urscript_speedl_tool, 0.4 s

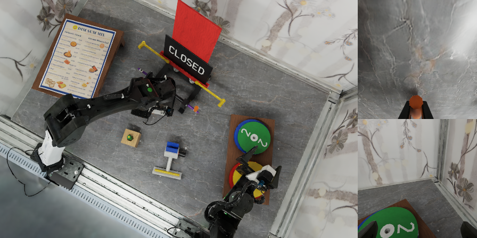R 278 849 21, 66 7 75, 75 4 -66, 95. L -153 995 233, -22 97 10, -27 4 -96, 14. Camera 1022, -1 98 18, 100 1 0

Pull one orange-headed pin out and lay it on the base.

speedl(in_tool([0.000, 0.000, 0.000, 0.00, 0.00, 0.00]), a=5) # right
rq_move(0) # right
speedl(in_tool([-0.001, 0.000, 0.002, 0.00, -0.01, 0.00]), a=5) # left
rq_move(174) # left
